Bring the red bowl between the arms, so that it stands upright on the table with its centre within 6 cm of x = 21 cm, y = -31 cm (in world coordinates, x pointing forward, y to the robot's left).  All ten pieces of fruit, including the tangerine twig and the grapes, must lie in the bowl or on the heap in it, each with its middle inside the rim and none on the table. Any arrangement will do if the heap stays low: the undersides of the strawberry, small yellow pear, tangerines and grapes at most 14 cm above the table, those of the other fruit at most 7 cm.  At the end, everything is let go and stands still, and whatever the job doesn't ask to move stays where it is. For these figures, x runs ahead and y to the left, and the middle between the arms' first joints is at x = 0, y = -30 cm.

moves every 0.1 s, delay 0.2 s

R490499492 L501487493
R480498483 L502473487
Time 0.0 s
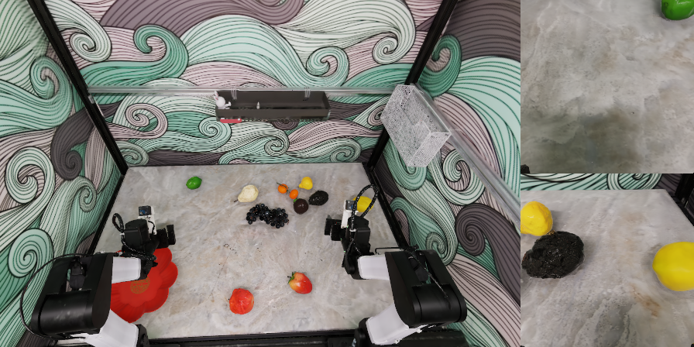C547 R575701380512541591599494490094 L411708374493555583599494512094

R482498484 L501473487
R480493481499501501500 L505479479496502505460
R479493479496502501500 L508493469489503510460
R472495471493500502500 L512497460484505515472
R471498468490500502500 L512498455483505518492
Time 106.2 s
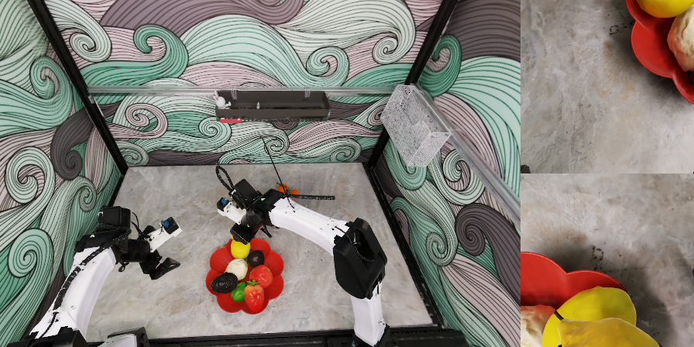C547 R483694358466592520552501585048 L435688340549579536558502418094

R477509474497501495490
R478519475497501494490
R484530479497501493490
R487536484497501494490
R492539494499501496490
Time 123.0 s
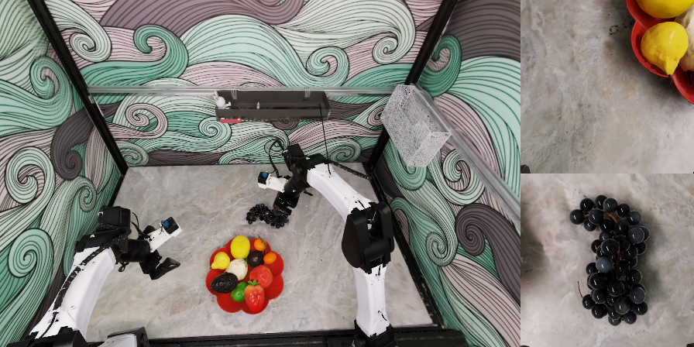C547 R518690388468593516534496594089 L435688340549579536558502418094

R505506502495493499500
R505506501495494499500
R505506501495494499500
R504507498495496499500
R504507496495497500500
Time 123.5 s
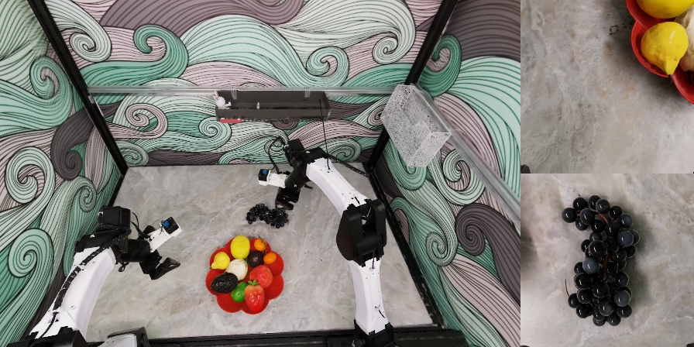C547 R519689391468594513527495596089 L435688340549579536558502418094

R503507494495498500500
R502507495495498500500
R502507496495499500500
R502506496496499500500
R502506496496500500500
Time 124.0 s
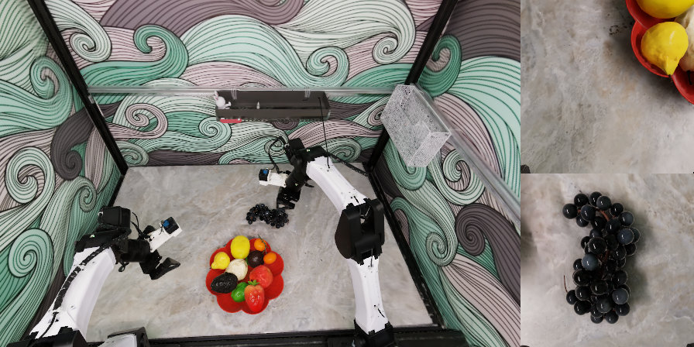C547 R520690392468594512524496597089 L435688340549579536558502418094

R501503497
R500502498
hold
hold
hold
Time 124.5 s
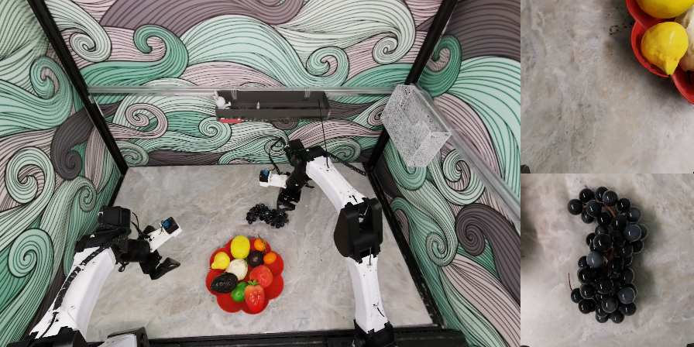C547 R520691391468594508524500597089 L435688340549579536558502418094

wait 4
R496510503
R492521504
R489533506500501501500
R488543507
R484545507
R481543508502501501500
R481541508
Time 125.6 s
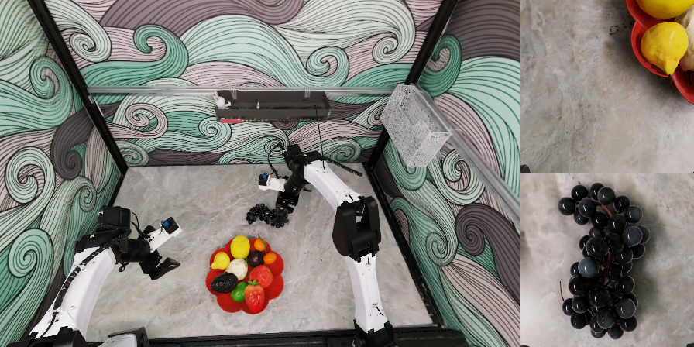C547 R519699392468594508524500597089 L435688340549579536558502418094

R482540508502501501500
R484536509
R486534507
R489528504
R490523502
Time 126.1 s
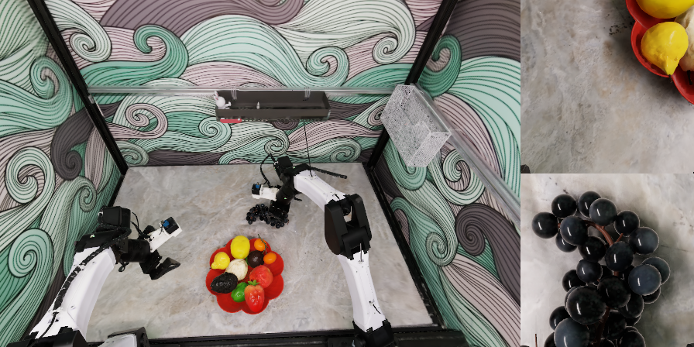C547 R513714395467594508524500597089 L435688340549579536558502418094

R494517500501502500495
R496513499500502499495
R498510498500501499493
R498506500501501499493
R498506500501501499493
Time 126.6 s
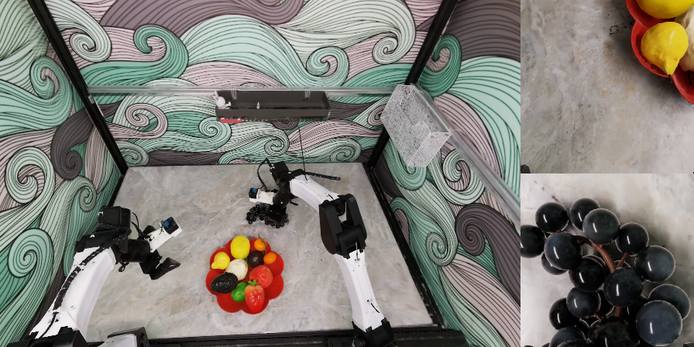C547 R511719395467594509524500597084 L435688340549579536558502418094

R498506500501501499493
R499506500501501499493
R500504500501501499493
R501503501501501499493
R501501501501500499493
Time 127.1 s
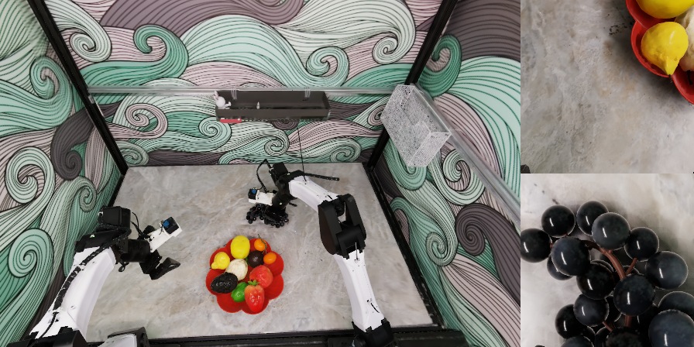C547 R510720395466594509525500597072 L435688340549579536558502418094

R501500502501500499493
R502499502501500499493
R502486500500500500493
R501473498500500500493
R499455490500499500493
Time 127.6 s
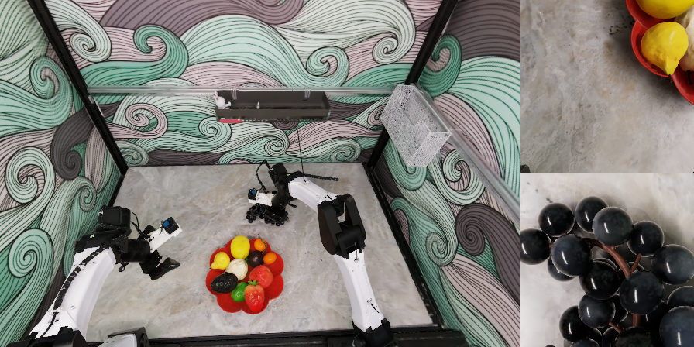C547 R510721395467594510526499597060 L435688340549579536558502418094

R497438483500499501493
R493429473501499502493
R490423466502500503495
R492438473502500503506
R497462480
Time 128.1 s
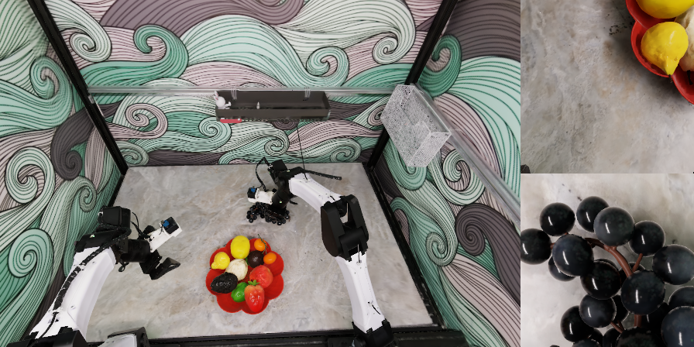C547 R510712391469595508525499597056 L435688340549579536558502418094

R502483488
R504492491497502500500
R503491492
R503491493
R502489495
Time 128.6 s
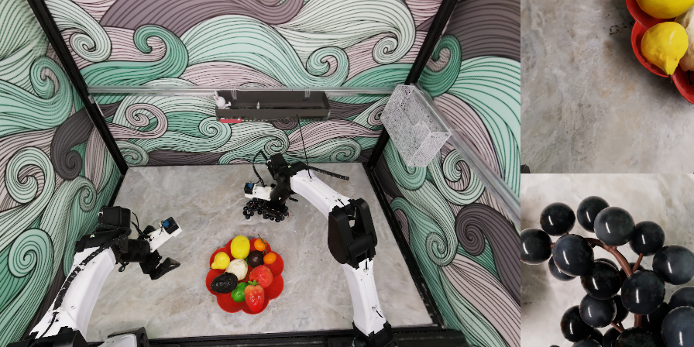C547 R508702387468594511525497597056 L435688340549579536558502418094

R501488497
R500489499
R499490500
R499494500
R498498501
